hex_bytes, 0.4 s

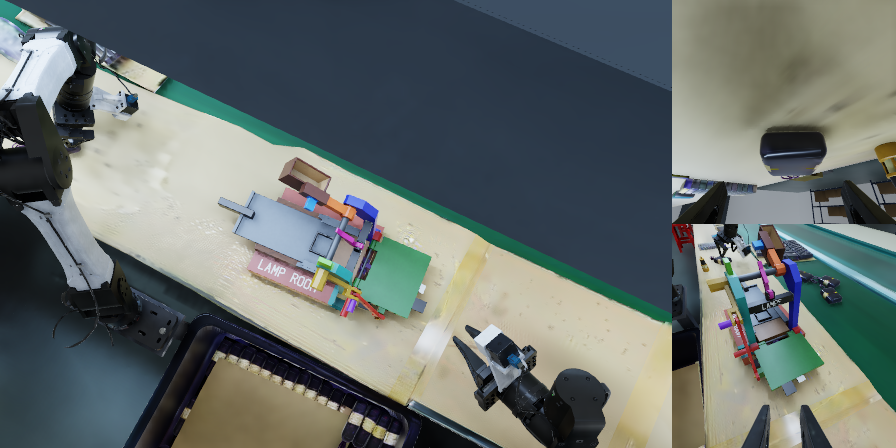R 194 849 64, -58 41 71, 78 0 63, 23. L -522 996 487, -47 87 -13, 24 -1 -97, 86. Camera 1053, 0 96 27, 100 0 0

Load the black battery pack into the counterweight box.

800800800800800800C0D8048068028088037FD16E
